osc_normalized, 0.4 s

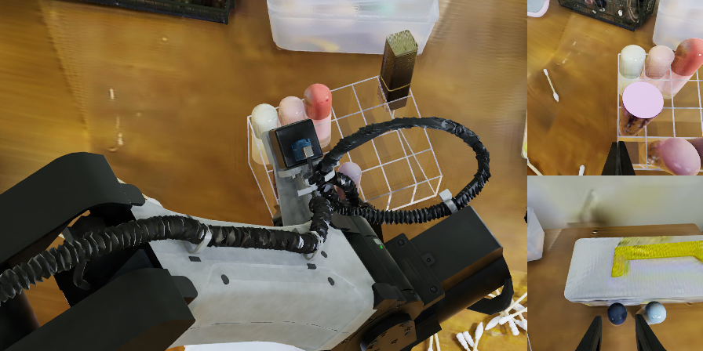R 472 -197 83, 85 -1 -53, 0 -100 1, 30. L 373 38 45, 68 49 -54, 58 -82 -1, 1. Camera -14 -44 765, 50 13 -86, 25 -97 0

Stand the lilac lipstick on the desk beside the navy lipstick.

[-0.048, 0.105, 0.001, -0.027, 0.001, 0.272, 0.37, 0.000, 0.000, 0.000, 0.000, 0.000, 0.000, 1.00]
